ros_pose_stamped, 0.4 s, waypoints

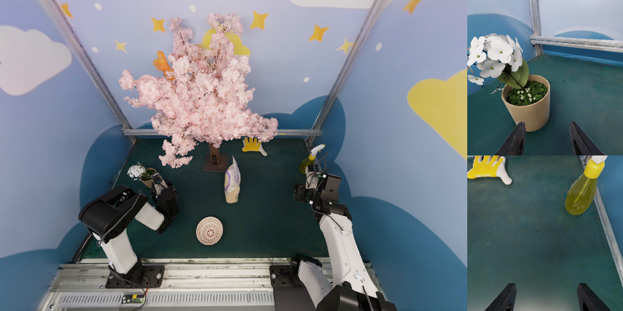R 298 -366 157, 69 -6 -72, -9 -100 0, 65. L 362 293 92, 82 55 -15, 55 -83 -5, 47. Camera -45 -55 805, 63 -1 -78, 0 -100 1
right_pose: {position: {x: 0.2983, y: -0.3659, z: 0.1568}, orientation: {x: 0.926, y: -0.040, z: 0.375, w: 0.018}}
right_gripper: {position: 0.0648}
left_pose: {position: {x: 0.3619, y: 0.2930, z: 0.0919}, orientation: {x: -0.729, y: -0.204, z: -0.620, w: 0.206}}
left_gripper: {position: 0.0472}

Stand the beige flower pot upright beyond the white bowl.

right_pose: {position: {x: 0.2983, y: -0.3659, z: 0.1567}, orientation: {x: 0.926, y: -0.040, z: 0.375, w: 0.018}}
right_gripper: {position: 0.0654}
left_pose: {position: {x: 0.3538, y: 0.3086, z: 0.0831}, orientation: {x: -0.682, y: -0.283, z: -0.620, w: 0.265}}
left_gripper: {position: 0.0924}
